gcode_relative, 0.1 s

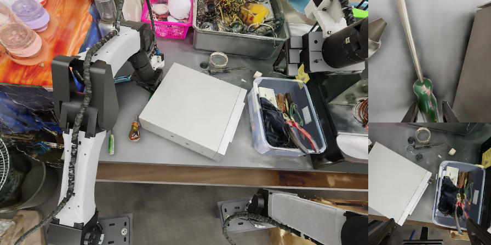R 275 -276 310, 46 0 -89, -1 -100 -1, 93. L 453 43 17, -8 -21 -97, -45 -87 22, 34. Camera 32 13 585, 43 -11 -89, -12 -99 6

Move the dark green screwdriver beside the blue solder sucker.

T2 G91 G1 X0.0 Y0.0 Z0.0 A0.0 B0.0 C0.0 S33.5
